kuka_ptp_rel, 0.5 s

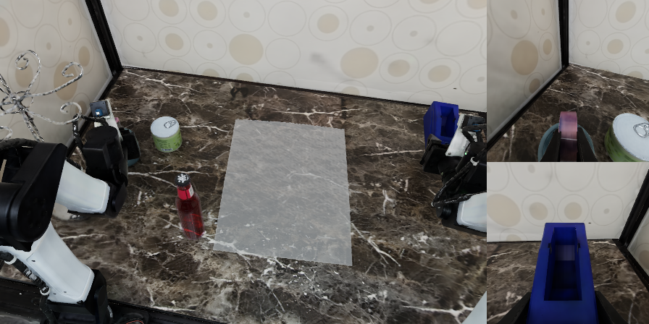R joints -8 113 47 52 -5 -1, 507 -360 118, 97 -5 -23, -5 -100 -1, 58. L joints 4 93 22 57 -19 -4, 389 400 128, 88 42 -22, 43 -90 -1, 17. Camera -117 0 754, 60 11 -80, 19 -98 1

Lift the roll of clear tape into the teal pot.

R: PTP_REL {A1 -4.05, A2 11.34, A3 5.46, A4 4.66, A5 -3.91, A6 -0.47}
R: GRIP(18.2)
L: GRIP(0.0)
